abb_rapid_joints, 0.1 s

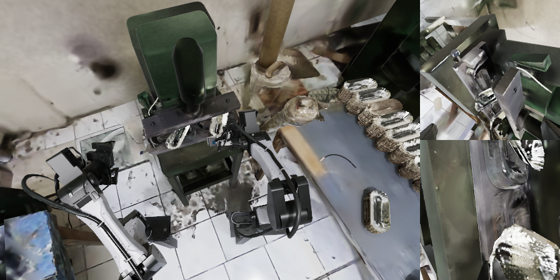R joints 8 80 51 -23 -30 -88, 336 -97 137, 46 58 -68, 79 9 61, 2. L joints 38 47 69 -73 34 -56, 200 267 286, 75 -11 -65, 65 -8 76, 92. Camera -128 -48 984, 47 0 -88, -5 -100 -2
T_ROB_R: MoveAbsJ [8.4,79.9,50.8,-23.1,-29.6,-88.4], vmax, fine, tool0;
T_ROB_R: g_MoveTo 2.1;
T_ROB_L: MoveAbsJ [37.8,47.4,68.8,-73.3,33.5,-56.2], vmax, fine, tool0;
T_ROB_L: g_MoveTo 91.7;

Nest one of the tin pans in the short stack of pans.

T_ROB_R: MoveAbsJ [8.5,79.6,51.2,-22.8,-29.2,-88.7], vmax, fine, tool0;
T_ROB_R: g_MoveTo 0.0;
T_ROB_L: g_MoveTo 91.8;
